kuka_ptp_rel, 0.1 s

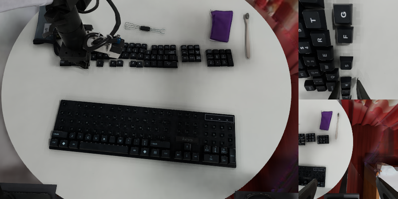R joints -13 79 98 -84 -7 -10, 280 -354 295, 45 2 -89, -1 -100 -3, 92. L joints -19 121 89 -59 0 72, 373 183 21, -1 1 -100, -100 1 1, 24. Camera 26 -13 535, 42 3 -91, 3 -100 -2

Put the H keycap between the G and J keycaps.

L: PTP_REL {A1 -0.02, A2 0.07, A3 0.23, A4 -0.25, A5 -0.06, A6 -0.01}
L: GRIP(23.5)
